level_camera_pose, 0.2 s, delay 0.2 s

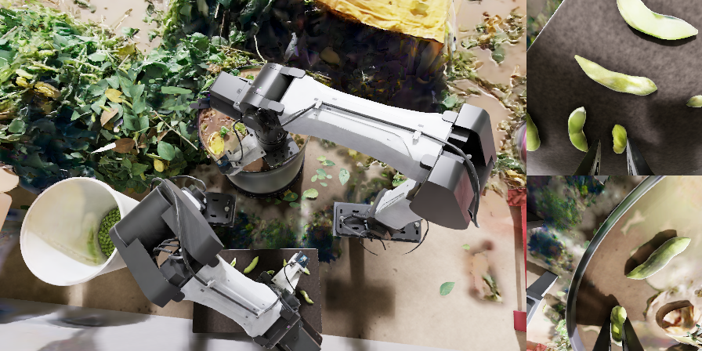R -14 597 195, -1 100 0, -49 0 87, 11. L -18 746 -113, -3 100 2, 76 4 -64, 25. Camera 927, -5 97 23, 100 6 0
R497649299499600500451500587011 L496687222497600502576504436025

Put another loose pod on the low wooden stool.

R497645299501600500451501587010 L491671227500600502567502425029
